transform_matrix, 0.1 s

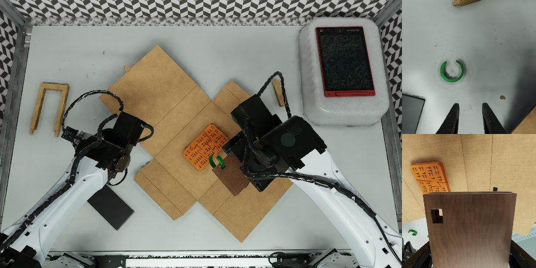R 252 -96 162, -5 21 -98, -76 -64 -10, 80. L 312 260 72, 27 43 -86, 90 -44 7, 26. Camera 155 7 851, 25 -1 -97, -1 -100 1
right matrix: 0.649 -0.759 -0.052 0.252 -0.737 -0.644 0.206 -0.096 -0.190 -0.095 -0.977 0.162; gripper: 0.080
left matrix: 0.351 0.895 0.274 0.312 0.789 -0.441 0.428 0.260 0.504 0.066 -0.861 0.072; gripper: 0.026

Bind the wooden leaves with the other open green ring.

right matrix: 0.649 -0.759 -0.054 0.252 -0.737 -0.644 0.205 -0.096 -0.191 -0.094 -0.977 0.162; gripper: 0.065
left matrix: 0.356 0.907 0.224 0.308 0.771 -0.420 0.479 0.275 0.529 0.002 -0.849 0.066; gripper: 0.027
